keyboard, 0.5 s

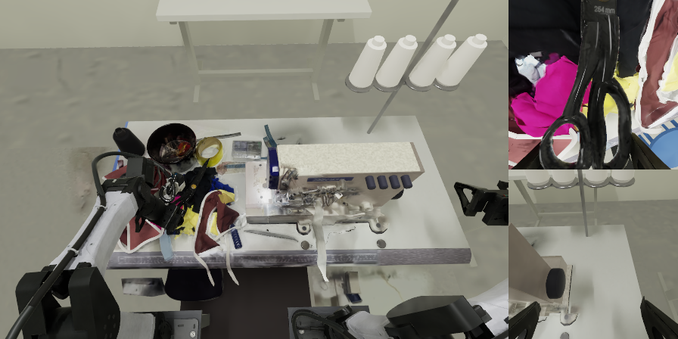R 488 504 228, -2 54 84, 100 2 1, 92. L -249 737 236, 14 99 10, 90 -8 -43, 71. Camera 816, 0 88 47, 100 0 0

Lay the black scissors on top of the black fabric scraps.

L> a8 f7 w3 x41
